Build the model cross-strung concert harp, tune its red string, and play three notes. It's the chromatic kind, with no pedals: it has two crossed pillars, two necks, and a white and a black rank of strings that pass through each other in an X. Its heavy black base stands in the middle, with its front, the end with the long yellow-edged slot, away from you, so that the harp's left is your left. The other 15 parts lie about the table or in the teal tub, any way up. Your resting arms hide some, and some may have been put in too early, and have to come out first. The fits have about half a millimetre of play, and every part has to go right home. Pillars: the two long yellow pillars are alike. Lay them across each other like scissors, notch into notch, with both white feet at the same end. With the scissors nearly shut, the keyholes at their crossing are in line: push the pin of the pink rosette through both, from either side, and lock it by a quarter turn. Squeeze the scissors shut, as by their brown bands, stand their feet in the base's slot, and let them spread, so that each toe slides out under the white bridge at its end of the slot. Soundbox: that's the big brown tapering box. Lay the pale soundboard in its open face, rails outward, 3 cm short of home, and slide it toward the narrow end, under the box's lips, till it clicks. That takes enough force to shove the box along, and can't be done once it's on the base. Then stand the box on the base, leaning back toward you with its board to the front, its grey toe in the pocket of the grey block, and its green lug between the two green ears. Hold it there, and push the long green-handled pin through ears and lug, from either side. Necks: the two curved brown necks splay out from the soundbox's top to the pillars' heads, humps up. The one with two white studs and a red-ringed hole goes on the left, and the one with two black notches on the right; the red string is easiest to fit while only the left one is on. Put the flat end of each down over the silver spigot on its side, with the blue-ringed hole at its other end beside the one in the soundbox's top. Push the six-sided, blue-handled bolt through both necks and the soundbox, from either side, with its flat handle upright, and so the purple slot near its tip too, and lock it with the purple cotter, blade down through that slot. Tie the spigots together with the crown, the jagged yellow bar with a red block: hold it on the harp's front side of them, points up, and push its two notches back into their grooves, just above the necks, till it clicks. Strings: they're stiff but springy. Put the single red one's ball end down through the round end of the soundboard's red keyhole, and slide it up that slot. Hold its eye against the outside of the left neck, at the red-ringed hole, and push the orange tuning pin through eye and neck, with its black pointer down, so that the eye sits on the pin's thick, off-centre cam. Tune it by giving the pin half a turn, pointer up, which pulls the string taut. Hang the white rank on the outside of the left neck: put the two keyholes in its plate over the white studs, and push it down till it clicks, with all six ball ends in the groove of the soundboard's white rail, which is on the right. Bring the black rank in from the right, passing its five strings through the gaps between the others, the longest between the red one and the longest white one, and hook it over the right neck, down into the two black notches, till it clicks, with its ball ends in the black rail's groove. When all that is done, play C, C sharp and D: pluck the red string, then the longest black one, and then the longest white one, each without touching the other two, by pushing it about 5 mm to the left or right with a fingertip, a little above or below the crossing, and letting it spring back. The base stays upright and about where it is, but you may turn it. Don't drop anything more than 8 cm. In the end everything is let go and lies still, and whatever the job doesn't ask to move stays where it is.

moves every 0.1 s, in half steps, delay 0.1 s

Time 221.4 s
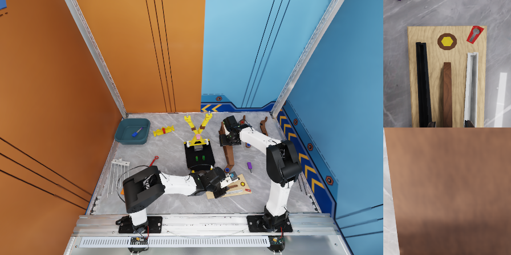C550 R555703389497592539600500508077 L546705324569570518525500403023

R504504505
R504502505
R504502505
R503504503
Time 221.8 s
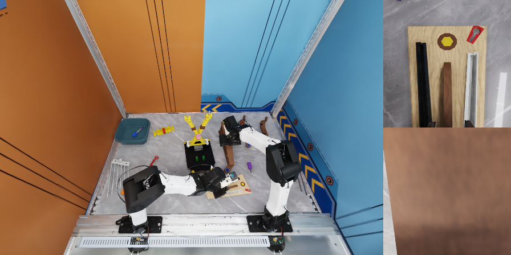C550 R555703389497592539600499509077 L546705324569570518525500403023

R503504501
hold
hold
hold
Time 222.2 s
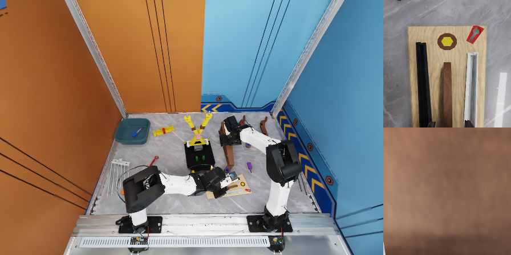C550 R556704390497592540600499509077 L546705324569570518525500403023

hold
hold
hold
R500500500500500500460
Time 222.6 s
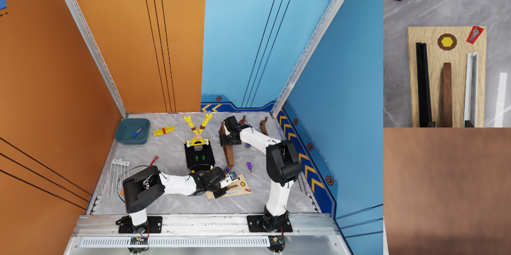C550 R555704390496592540600500510077 L546705324569570518525500403023

R500500500500500500460
R502500499500500500460
R499500498500500500460
R499500498500500500460
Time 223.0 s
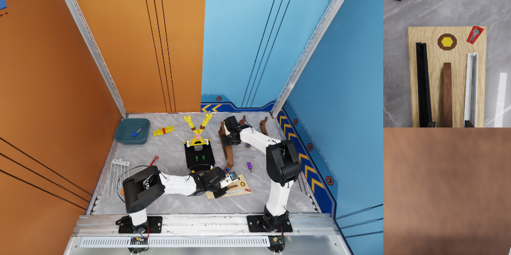C550 R555704390497592540600499510043 L546705324569570518525500403023

R501500497500500500460
hold
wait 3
R502480493497500499490 L502500499500500500534
R502462489493500498490 L500500500498500501534
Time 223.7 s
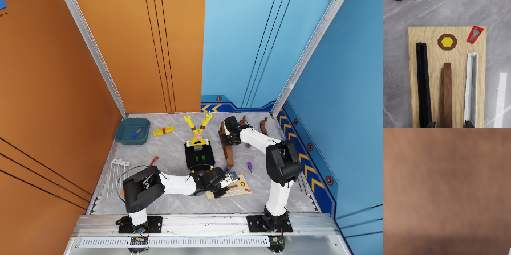C550 R555704390497592540600500510043 L546705324569570518525500403023

R497434491496504506490 L500500500500500500519
R490410495499508515490
R482388502504514528490 L499504498
R478368510511520541490
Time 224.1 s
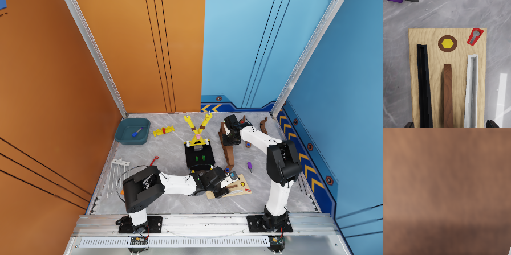C550 R555701388495594535600502509043 L546704324570570518525500403057

R475350513516524550490
R474340511517526553490
R476370511515520541490
R475370507514518544490 L486480497500504489500
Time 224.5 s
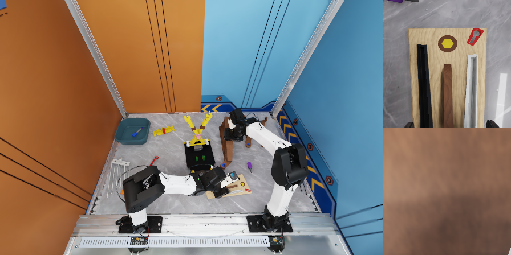C550 R553689388482591538598520498043 L546704324570570518525500403057

R475366501513518546490 L475456494501508478500
R475348494511520553490 L443432491505512466500
R476326494515520558490 L425414487508514457500
R478348497517514547490 L448436485507514466500
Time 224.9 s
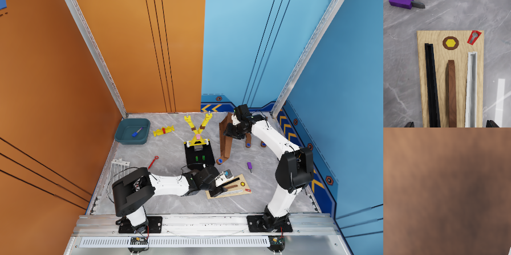C550 R551679387470587539592537489043 L539698324575563519525499403057

R477348489515512548490 L457438486510514462500
R476348481511512549490 L458440490513514459500
R478348468505512556490 L451438499518514455500
R480342458504512558490 L462418514523512451500
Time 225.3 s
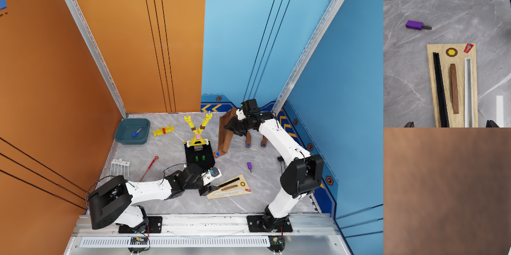C550 R550665385457580543582554481043 L529689324586548519523499403057

R483370447497512556490 L484404527529514451500
R483400440489510551490 L491406529532514454500
R483426453491504539490 L497430516526514465500
R485460446481504537490 L492432514529514468500
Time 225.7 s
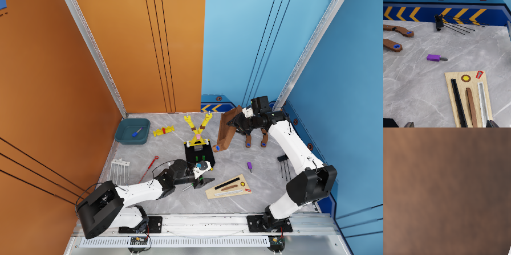C550 R549654380445571544568568473043 L524678330593528523523504403057

R487480441474504535490 L485432516531512468500
R489476451481502530490 L487450511525510476500
R489468447481504530490 L488448509530510476500
R486464443481504535490 L492446503532512478500
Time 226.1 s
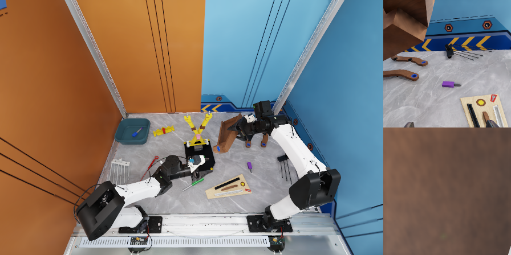C550 R549656372438570535557571458043 L521666336596509525523515404057

R487470430473506537490 L496438501538514476500
R486474426468506539490 L503434501542516474500
R484474427466506540490 L513428489545518473500
R482472428466506540490 L518422485547520472500
